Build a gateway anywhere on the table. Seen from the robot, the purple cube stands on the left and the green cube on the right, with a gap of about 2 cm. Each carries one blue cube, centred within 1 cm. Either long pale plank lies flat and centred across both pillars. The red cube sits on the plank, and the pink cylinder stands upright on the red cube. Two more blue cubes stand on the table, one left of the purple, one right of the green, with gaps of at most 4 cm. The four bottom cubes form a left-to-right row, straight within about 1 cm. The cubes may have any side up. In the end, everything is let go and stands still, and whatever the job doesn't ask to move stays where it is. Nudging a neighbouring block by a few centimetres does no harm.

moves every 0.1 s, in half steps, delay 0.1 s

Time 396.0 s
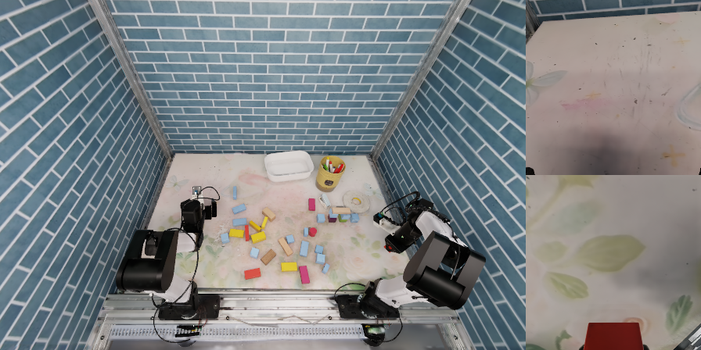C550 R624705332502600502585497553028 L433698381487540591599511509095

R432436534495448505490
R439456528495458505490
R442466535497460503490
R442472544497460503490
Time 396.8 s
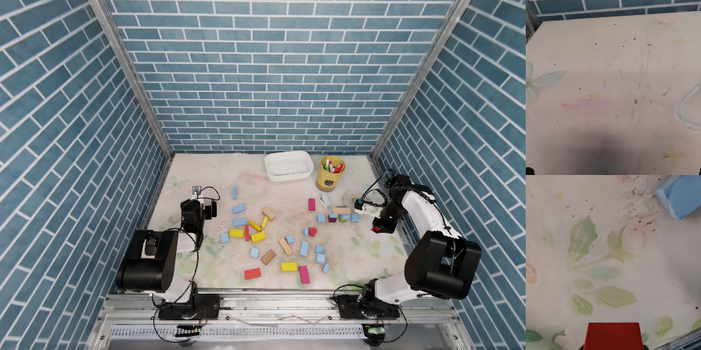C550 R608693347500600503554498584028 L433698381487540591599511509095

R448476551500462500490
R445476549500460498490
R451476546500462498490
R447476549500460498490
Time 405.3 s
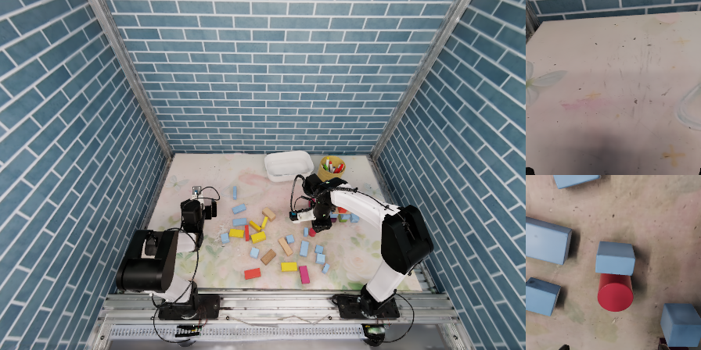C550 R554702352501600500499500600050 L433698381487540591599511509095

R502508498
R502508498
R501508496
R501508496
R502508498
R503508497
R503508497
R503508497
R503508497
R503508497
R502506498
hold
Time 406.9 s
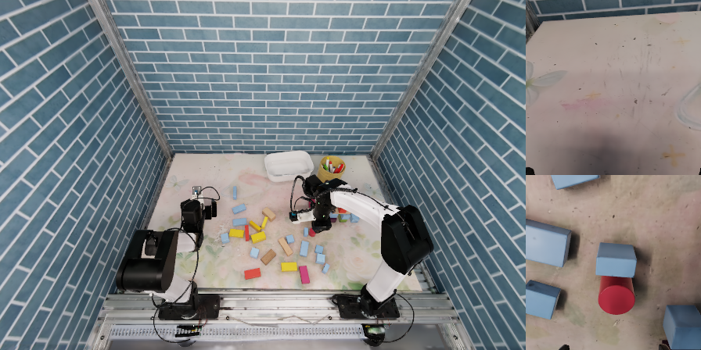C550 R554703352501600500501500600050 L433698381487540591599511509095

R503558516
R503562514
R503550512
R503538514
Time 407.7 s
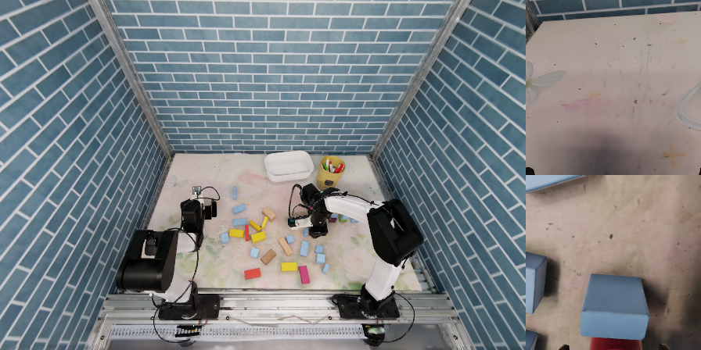C550 R554717352502600499501501600050 L433698381487540591599511509095

R504518507500500502465
R504510507500500502465
R504504507500500502481
R504502507500500502488
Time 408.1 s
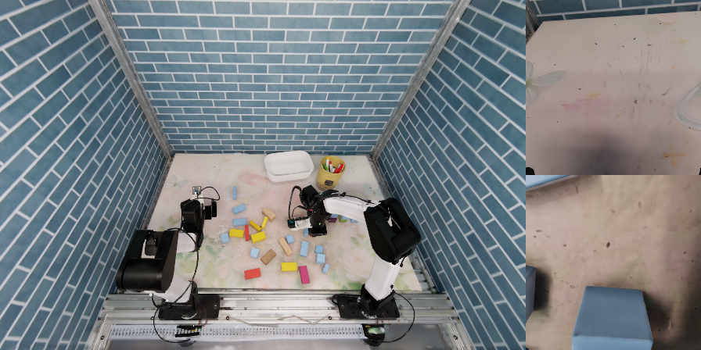C550 R554719352502600499501501600029 L433698381487540591599511509095

R503502505500500502488
R503502505500500502488
R503484505
R503466505
R503428505
R504390507
R507356511505500503490
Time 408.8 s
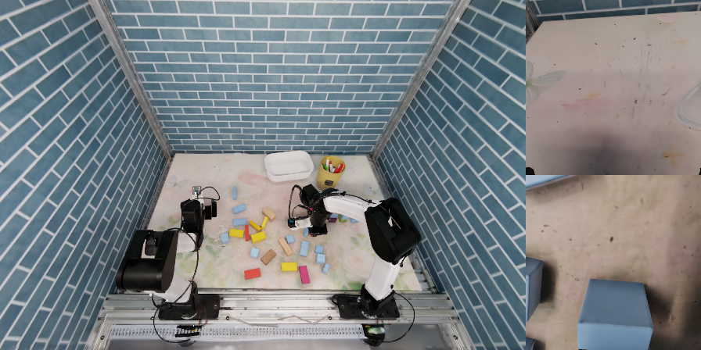C550 R554716352503600498501502600029 L433698381487540591599511509095

R515340505505500503490
R535344500502498502490
R553354498
R575390504497496497490
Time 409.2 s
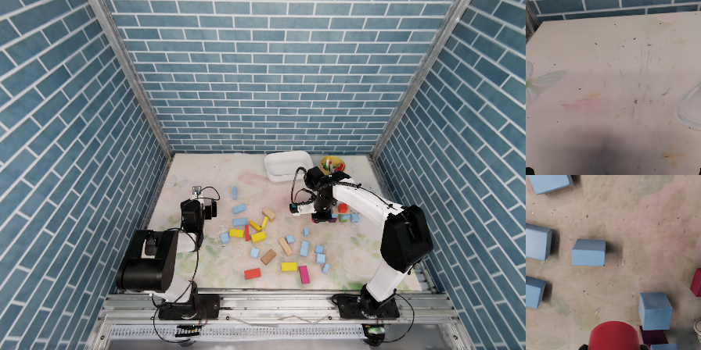C550 R554693357499600504502496600029 L433698381487540591599511509095

R584422508495496497490
R588446507495494497490
R585458516498492498490
R583464525502490500490
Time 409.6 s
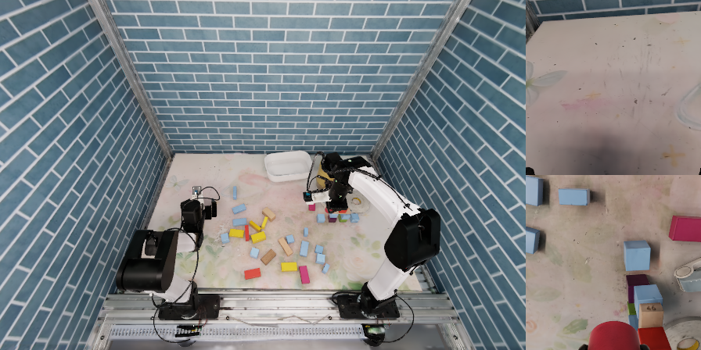C550 R567683361500600503505497600029 L433698381487540591599511509095

R575474526502490500490
R568490528500490500490
R556504529500488500490
R547510526500490500490
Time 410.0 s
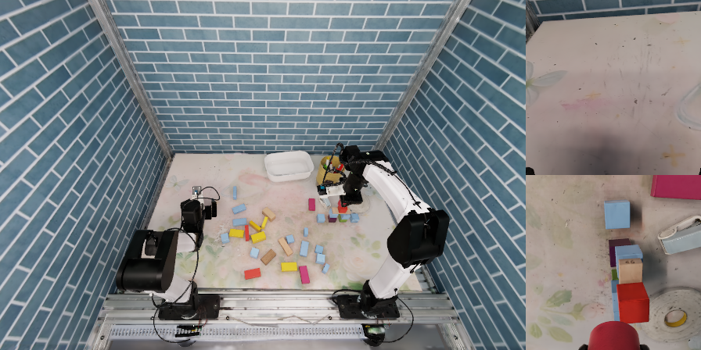C550 R579680366501600504505496600029 L433698381487540591599511509095

R529504520502490502490
R517506521504492501490
R508508519504492501490
R508514519504494501490
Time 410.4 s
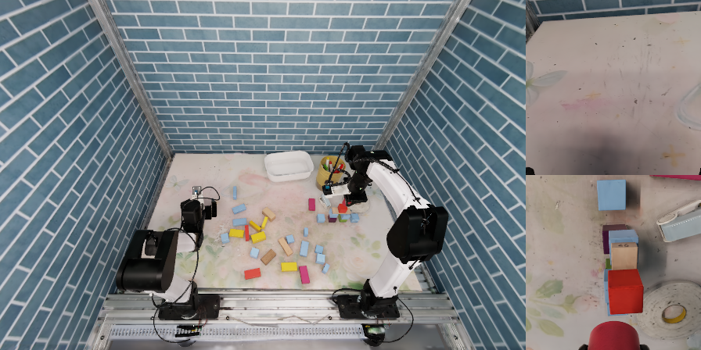C550 R583682368501600503503497600029 L433698381487540591599511509095

R509518514
R511518512
R508518510
R506518509
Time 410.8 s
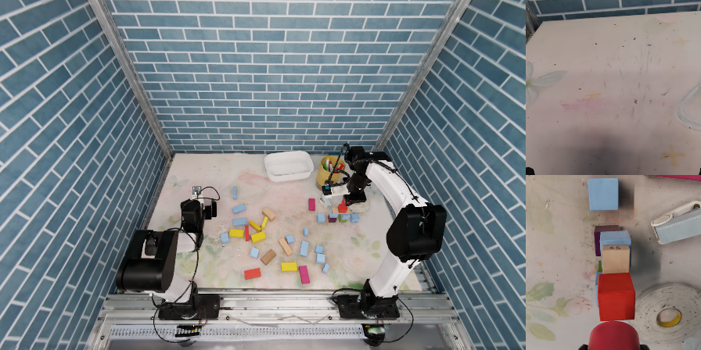C550 R584685370501600504502496600029 L433698381487540591599511509095

R506520507
R506514507
R506508507
R505504505
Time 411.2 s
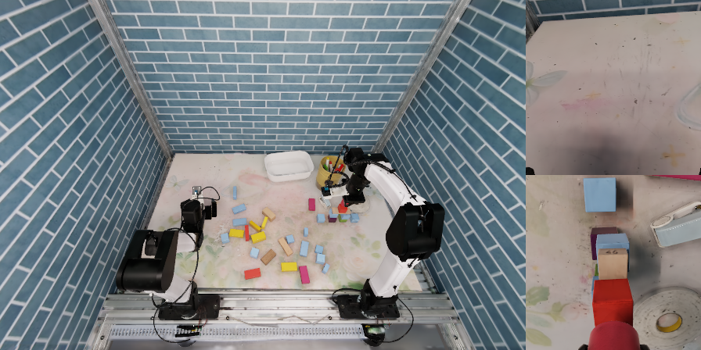C550 R584687370501600505502495600029 L433698381487540591599511509095

R507502503
R506502501
R506502501
R506502499
R506502499
R506502501
R506500501
R506500501
R506500501
R506500501
R506500501
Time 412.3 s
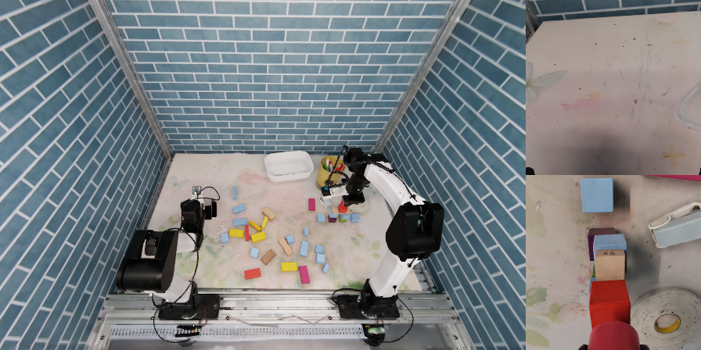C550 R584688371501600505502495600029 L433698381487540591599511509095

R504500501
hold
hold
hold
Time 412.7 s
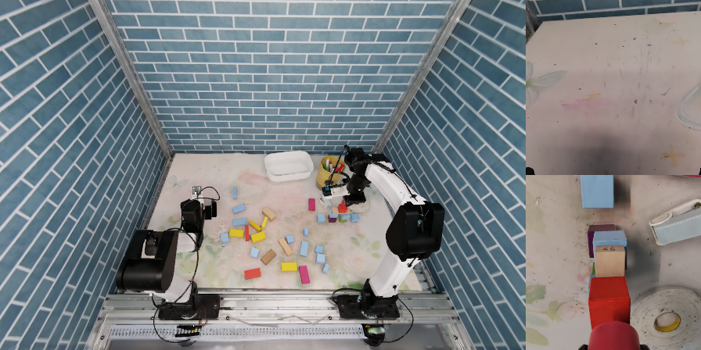C550 R585688371501600505501495600029 L433698381487540591599511509095

hold
R498508498496500501490
R498516498494500501490
R500522498492500502490
R500524498492500502490
R500520498492500502490
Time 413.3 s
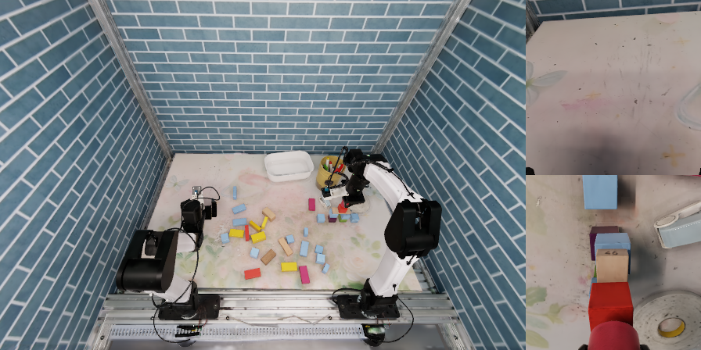C550 R585690371501600502501498600029 L433698381487540591599511509095

R497518497492500502490
R497512497496500501519
R497504497498500500519
R497504497498500500515
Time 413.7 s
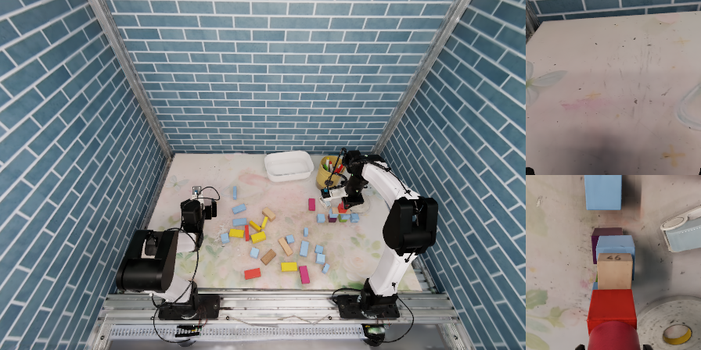C550 R585692371501600499501501600039 L433698381487540591599511509095

R497504497
R497504497
R497504497
R497486497
R497468497
R497432495
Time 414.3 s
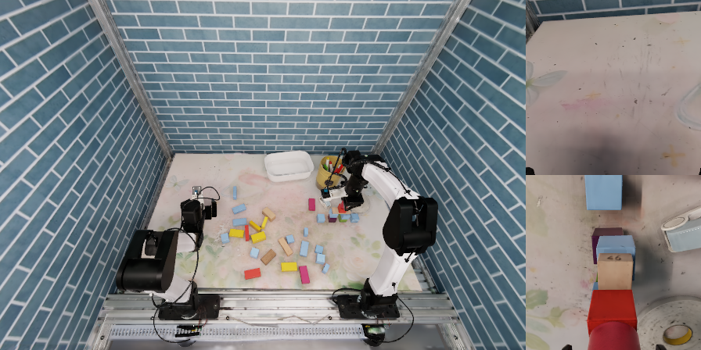C550 R585692370501600498501502600047 L433698381487540591599511509095

R498402490
R498414464
R501442438494500501500
R502464424490500500500
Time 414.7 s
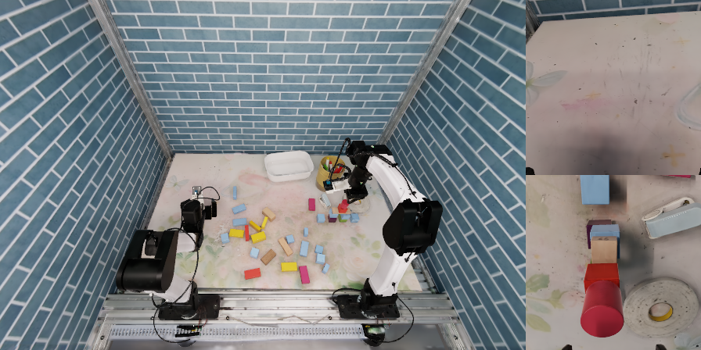C550 R585681371501600501501499600047 L433698381487540591599511509095

R499468441
R500472453500500502520
R499480457500500502520
R499484459502500502511
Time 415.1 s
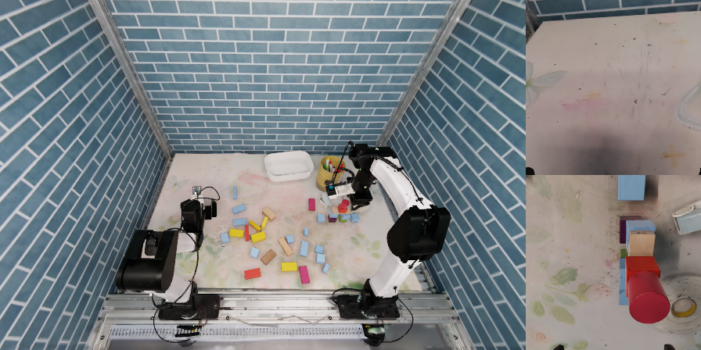C550 R586679363501600496501504600066 L433698381487540591599511509095

R499482467
R498482472
R499482476
R499484478
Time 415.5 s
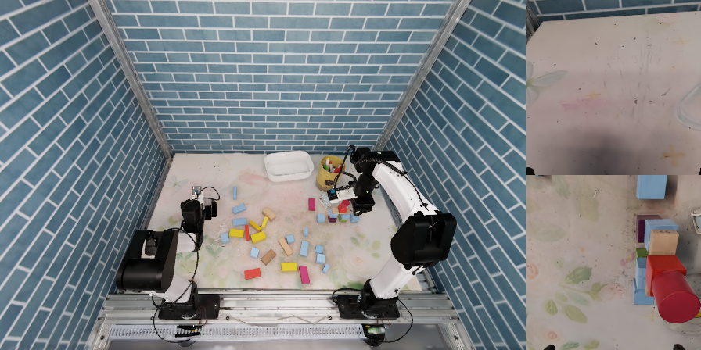C550 R586679358501600496501504600067 L433698381487540591599511509095

R499484478
R498484484
R498484490
R497484495
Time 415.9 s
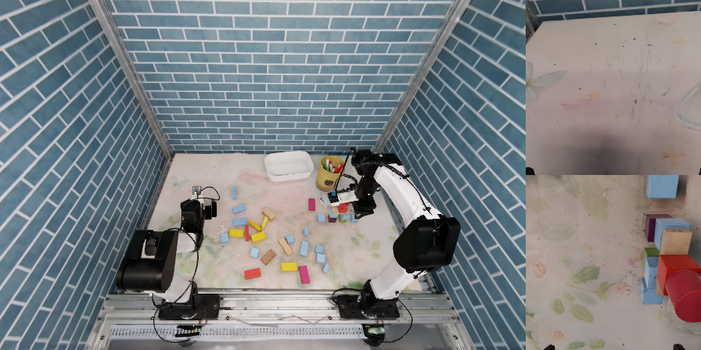C550 R586678356501600496501504600067 L433698381487540591599511509095

R497486495
R497488497
R497490497
R497492497
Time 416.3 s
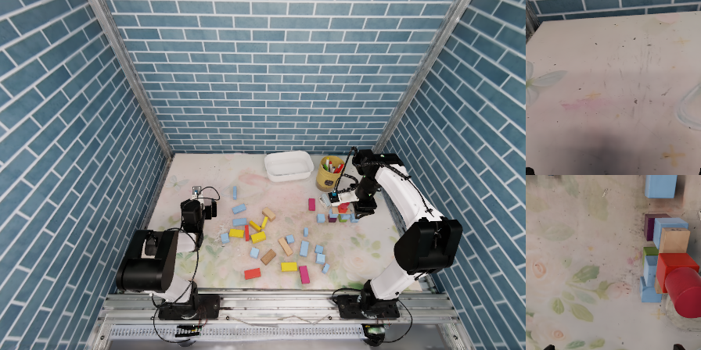C550 R586678356501600497501503600067 L433698381487540591599511509095

R497492497
R497492497
R498492498
R497492497
R498492498
R498494498
R498494498
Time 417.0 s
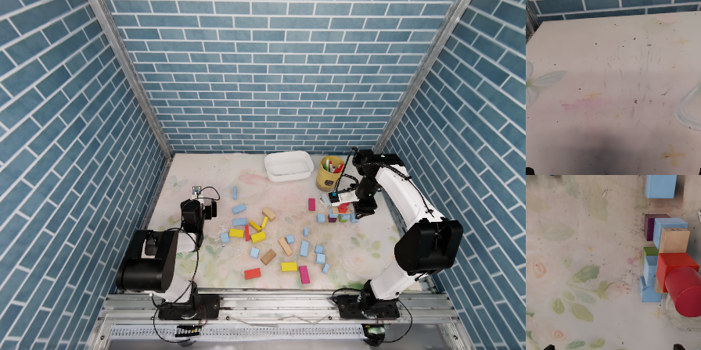C550 R586677356501600497501503600067 L433698381487540591599511509095

R498494498
R498494498
R498494498
R498494498
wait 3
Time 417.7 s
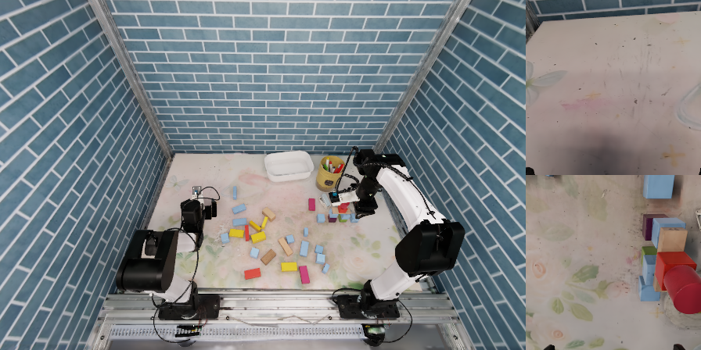C550 R586677356501600499501501600067 L433698381487540591599511509095

hold
hold
hold
hold
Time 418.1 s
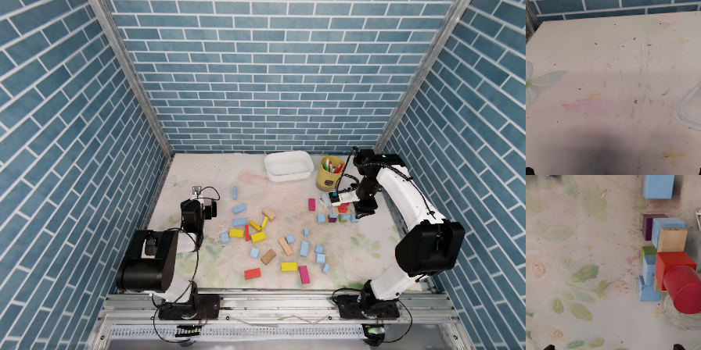C550 R586677356501600499501501600067 L433698381487540591599511509095

hold
hold
hold
hold
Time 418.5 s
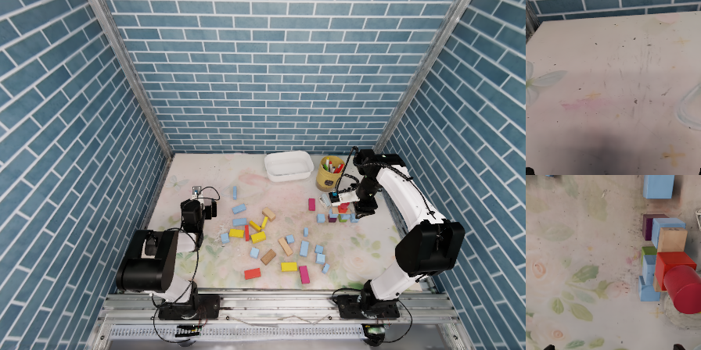C550 R586677356501600499501501600067 L433698381487540591599511509095

hold
hold
hold
hold
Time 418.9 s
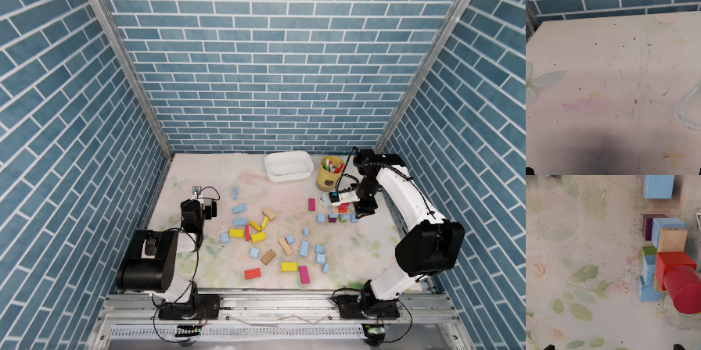C550 R586677356501600499501501600067 L433698381487540591599511509095

done
